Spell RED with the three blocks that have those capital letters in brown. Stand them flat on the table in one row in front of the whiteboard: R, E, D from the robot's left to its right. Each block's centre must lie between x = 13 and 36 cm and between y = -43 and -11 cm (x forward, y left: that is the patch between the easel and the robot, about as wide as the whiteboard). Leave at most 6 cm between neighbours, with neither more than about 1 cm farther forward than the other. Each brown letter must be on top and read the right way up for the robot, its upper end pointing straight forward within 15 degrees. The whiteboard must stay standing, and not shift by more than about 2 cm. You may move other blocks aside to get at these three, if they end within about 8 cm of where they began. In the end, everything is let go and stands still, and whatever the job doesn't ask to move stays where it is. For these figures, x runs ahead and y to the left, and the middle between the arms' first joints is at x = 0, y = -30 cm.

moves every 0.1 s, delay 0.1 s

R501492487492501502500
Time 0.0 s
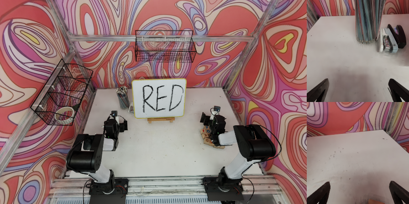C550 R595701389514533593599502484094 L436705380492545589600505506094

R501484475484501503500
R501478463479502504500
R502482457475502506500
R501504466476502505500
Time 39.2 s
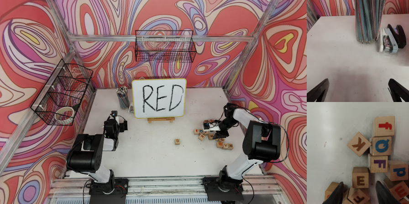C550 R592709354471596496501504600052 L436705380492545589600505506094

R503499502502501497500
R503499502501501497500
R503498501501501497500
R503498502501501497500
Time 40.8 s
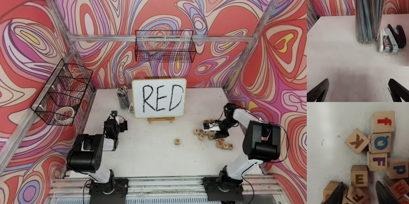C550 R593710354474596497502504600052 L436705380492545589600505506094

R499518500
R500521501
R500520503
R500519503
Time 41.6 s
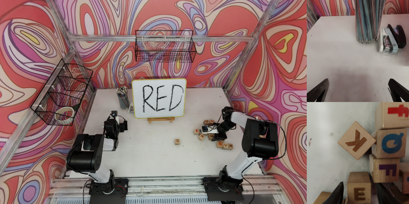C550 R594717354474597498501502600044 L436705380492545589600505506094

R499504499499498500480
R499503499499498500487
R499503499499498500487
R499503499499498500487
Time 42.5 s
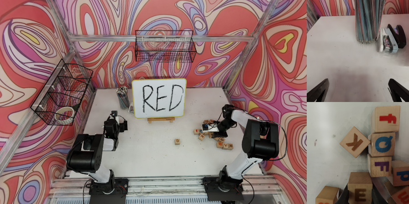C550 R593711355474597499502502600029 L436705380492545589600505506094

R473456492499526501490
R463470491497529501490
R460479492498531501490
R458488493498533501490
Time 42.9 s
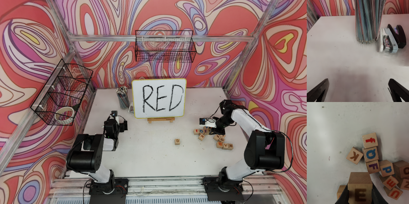C550 R584699354475597505522501598029 L436705380492545589600505506094

R459494493499535501490
R460496498500536501490
R461495502502537501490
R461494504503537501490
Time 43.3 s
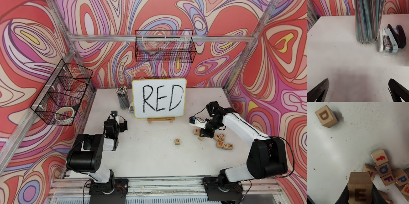C550 R569698349478597507546504589029 L436705380492545589600505506094

R460494504504537501490
R460494505504537501490
R460494505505538501490
R460494507505538501490
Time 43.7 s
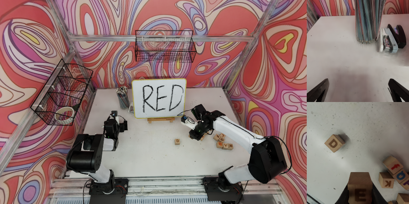C550 R555698346483598512569503572029 L436705380492545589600505506094

R458494510505538502490
R456492513506538502490
R456491512506537503490
R456493510506537503490
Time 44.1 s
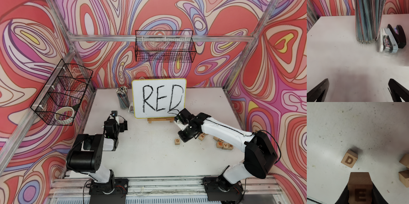C550 R541699344490598516587501549029 L436705380492545589600505506094

R459495508506535502490
R472495508505528502490
R479499508505525501490
R483502507505523501490
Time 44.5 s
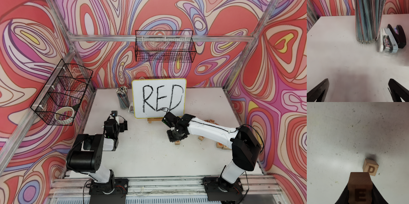C550 R529700343495598520597500524029 L436705380492545589600505506094

R482504508505521501490
R483504506505517501490
R488503508505513502490
R493502510505509502490
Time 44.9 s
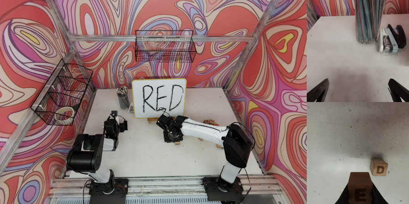C550 R524703343500598520600498507029 L436705380492545589600505506094

R495502511505505502490
R495504510505503502490
R496506509505502501490
R498509508504502501490
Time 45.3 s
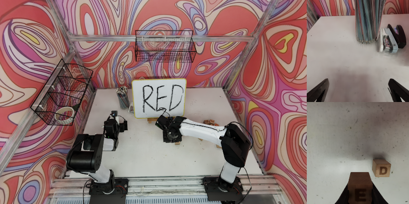C550 R524704343500598521600499503029 L436705380492545589600505506094

R499508507504502500490
R498505507504502500490
R497501508504502500490
R498500508504501500490
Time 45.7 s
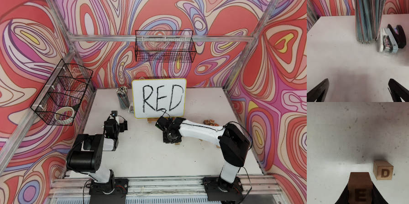C550 R524707343500598521600499502029 L436705380492545589600505506094

R498500507504501500490
R498499507504501500490
R498499507504501500490
R498499507504501500490
R498499507504501500490
R498499507504501500490
R498499506503501500490
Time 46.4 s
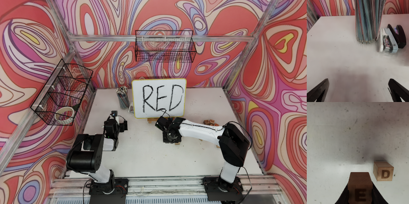C550 R524707344501598522600499501029 L436705380492545589600505506094

R498499504
R499499503
R498498502
R498498502
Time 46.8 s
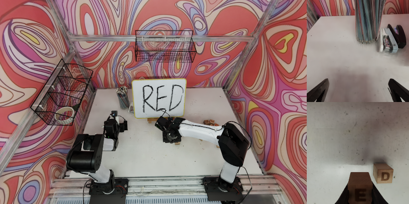C550 R524707345501597524600499501029 L436705380492545589600505506094

R498498502
R498498502
R498498501
R498498501
R498498501
R498498501
R498498501
R497507500
R496515499
R497520498
R500523497
R502519497
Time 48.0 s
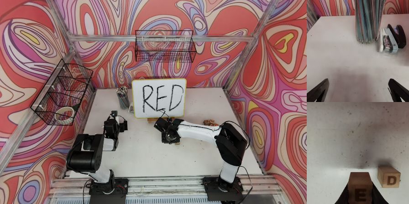C550 R522710345500597525600499501030 L436705380492545589600505506094

R502515498
R502513498
R503513498
R504514497
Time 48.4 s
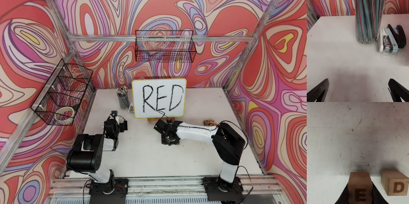C550 R522714345500597525600500501030 L436705380492545589600505506094

R505515497
R505513497
R504510497
R504507497
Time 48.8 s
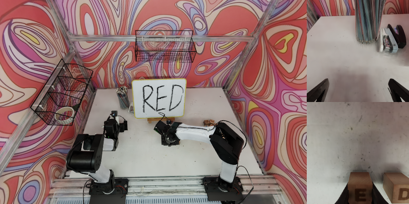C550 R522717345500597525600500501030 L436705380492545589600505506094

R504505497
R505505496
R505505496
R505505496
R505505496
R505505496
R505505496
R505505497
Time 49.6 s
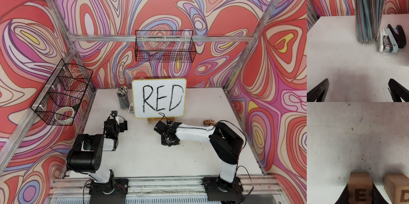C550 R522717345500597525600500501030 L436705380492545589600505506094

R503503498
R503503498
R503503498
R503503498
R503503498
R503503498
R503503498
R503503498
R503503498
R503503498
R505504496
R508506495
R507506495499500499514
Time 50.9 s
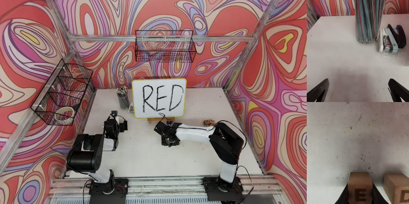C550 R522718345499597526600500501030 L436705380492545589600505506094

R506505496499500499514
R506505496498500498511
hold
hold
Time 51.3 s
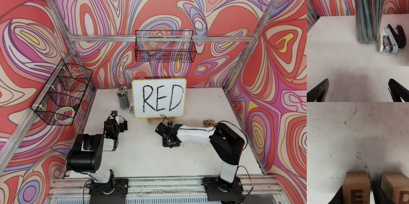C550 R524719343500597525600500501042 L436705380492545589600505506094

hold
R498482501
R496466502
R500450502499506501500
R502438503500512504500
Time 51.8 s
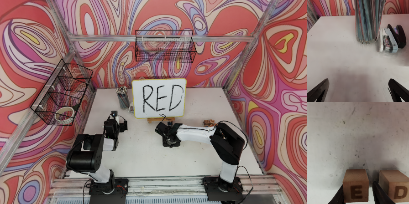C550 R524716343502597524600498500042 L436705380492545589600505506094

R519441499499519505516
R534448496498523505516
R546463495497526504509
R549474494496526504500
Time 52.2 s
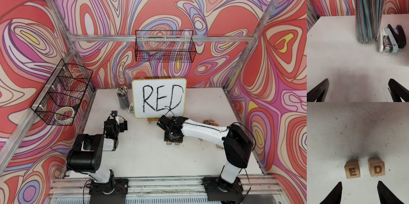C550 R528702344502597524599502484057 L436705380492545589600505506094

R537485492496519503500
R536490491496518504500
R536491492497519505500
R532491494498516505500
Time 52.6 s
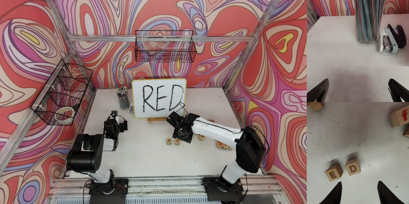C550 R541699343506598520593502463057 L436705380492545589600505506094

R532489495498518505500
R534490495498518506500
R529492494498516505500
R533491493498517505500
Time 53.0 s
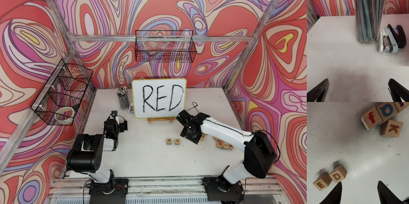C550 R552699342508598517584503446057 L436705380492545589600505506094

R534491493498518506500
R529492493498515505500
R532492493498516505500
R533492493498517505500
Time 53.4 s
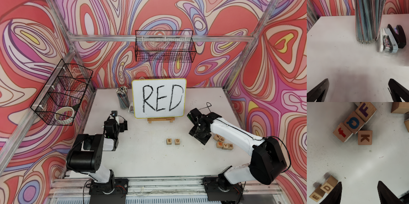C550 R563698341508599514572504431057 L436705380492545589600505506094

R529493493498515505500
R531493493499516505500
R532493493499516505500
R528494493499514505500
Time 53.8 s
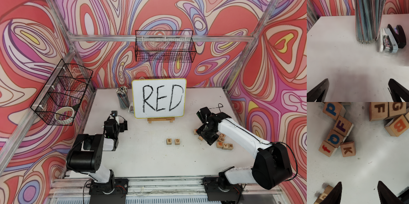C550 R574698340508599511559504419057 L436705380492545589600505506094

R530493493499515505500
R532493493498516505500
R527493493498513505500
R529493493499513504500
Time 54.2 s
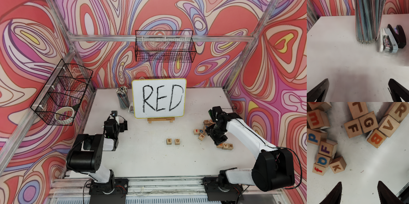C550 R586698340507599507540504408058 L436705380492545589600505506094

R531493493499513505500
R526493494500511504500
R529493494499512504500
R530493495499513505500
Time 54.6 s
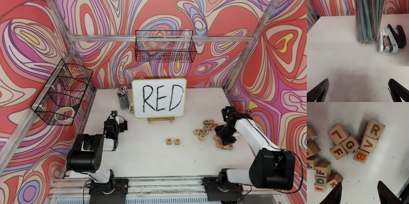C550 R596698338506600504523503403058 L436705380492545589600505506094

R526493496500511505500
R528494498500512504500
R529495501501512504500
R527495502501511504500
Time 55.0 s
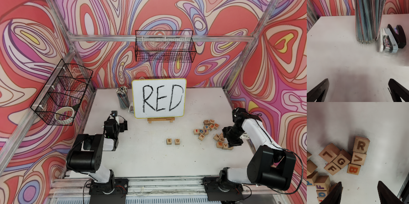C550 R606699336504600501506500400058 L436705380492545589600505506094

R523500503501511504500
R517504505502509503500
R515506507503509503500
R515505507504509502500
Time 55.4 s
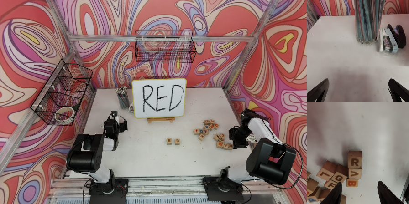C550 R614702335501600497493497400058 L436705380492545589600505506094

R509502506504507501500
R504503505503504501500
R500505504503502502500
R500506503502502502500
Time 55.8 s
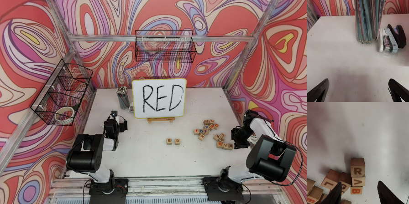C550 R617704336501600498487498401058 L436705380492545589600505506094

R500506503502501502500
R500506504
R500506503503501501500
R500504503503501501500
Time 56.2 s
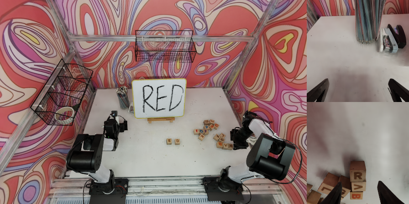C550 R617708336500600498487498401058 L436705380492545589600505506094

R500500503503501501500
R500497504503501501500
R500497503
R499497502
